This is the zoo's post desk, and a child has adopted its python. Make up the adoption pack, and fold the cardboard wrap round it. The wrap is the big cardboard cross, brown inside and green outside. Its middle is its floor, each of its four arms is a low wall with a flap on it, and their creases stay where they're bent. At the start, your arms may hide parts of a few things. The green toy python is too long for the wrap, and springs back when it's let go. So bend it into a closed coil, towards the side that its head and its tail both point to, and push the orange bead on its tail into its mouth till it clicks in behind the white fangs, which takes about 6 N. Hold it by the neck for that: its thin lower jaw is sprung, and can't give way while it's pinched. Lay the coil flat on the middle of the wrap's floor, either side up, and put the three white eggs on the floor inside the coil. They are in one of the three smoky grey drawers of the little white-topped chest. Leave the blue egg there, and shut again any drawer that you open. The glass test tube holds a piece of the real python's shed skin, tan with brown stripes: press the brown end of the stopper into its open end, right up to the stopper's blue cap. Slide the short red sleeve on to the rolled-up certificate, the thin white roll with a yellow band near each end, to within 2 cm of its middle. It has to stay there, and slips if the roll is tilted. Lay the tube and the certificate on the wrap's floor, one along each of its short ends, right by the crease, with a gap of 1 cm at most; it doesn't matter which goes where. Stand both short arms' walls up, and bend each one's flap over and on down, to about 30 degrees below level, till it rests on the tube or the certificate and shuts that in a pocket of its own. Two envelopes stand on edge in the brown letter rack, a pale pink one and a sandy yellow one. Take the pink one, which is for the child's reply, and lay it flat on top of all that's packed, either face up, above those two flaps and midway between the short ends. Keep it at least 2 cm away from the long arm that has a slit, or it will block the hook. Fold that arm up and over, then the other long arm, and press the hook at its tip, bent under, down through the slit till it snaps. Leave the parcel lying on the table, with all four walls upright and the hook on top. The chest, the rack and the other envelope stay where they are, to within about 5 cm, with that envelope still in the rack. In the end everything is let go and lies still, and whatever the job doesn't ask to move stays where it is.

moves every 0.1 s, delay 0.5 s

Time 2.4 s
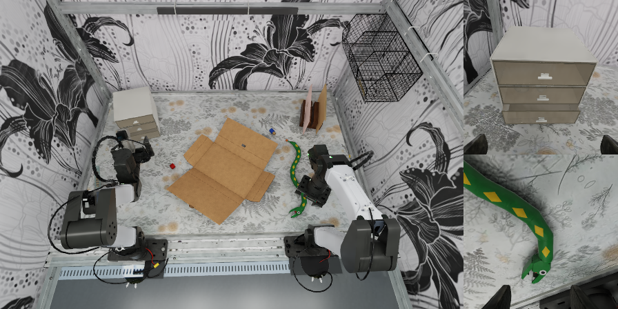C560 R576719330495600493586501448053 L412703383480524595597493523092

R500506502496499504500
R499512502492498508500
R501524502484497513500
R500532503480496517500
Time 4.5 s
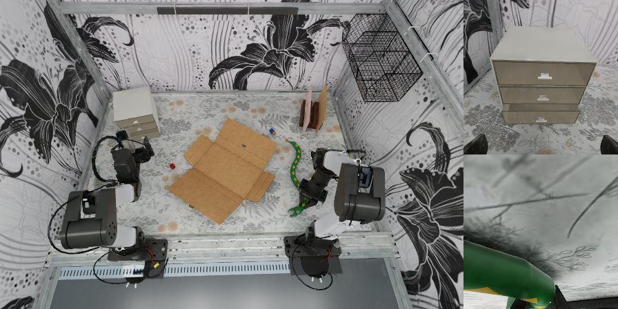C560 R577734329478591464585500448020 L412703383480524595597493523092

R498484496 L527505493490520516495
R496475495499500501490 L537503490487528523495
R489464493501499501490 L546501488485535528493
R482456494505498500490 L550501488483538530495
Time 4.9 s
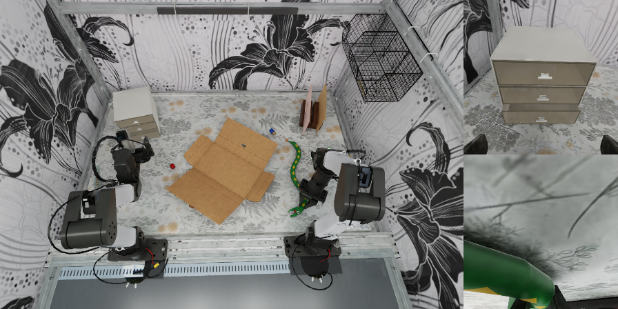C560 R577734329478591464586500448019 L412703383480524595597493523092

R469454493511497500490 L551500488483540531493
R461455490513498501490 L551503485482540532495
R451462486513498502490 L549506482481540532493
R446469484511499502490 L548506480480540533495
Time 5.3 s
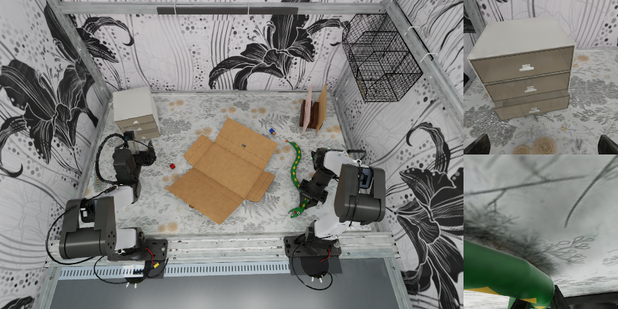C560 R577733328478590463585500448019 L417704381488530595599505511088

R441478483508499502490 L546505479481540532493
R439483483506500502490 L544506478480539532495
R438487486504501502490 L542510476479539533493
R435488490504501503490 L540510474479538533500
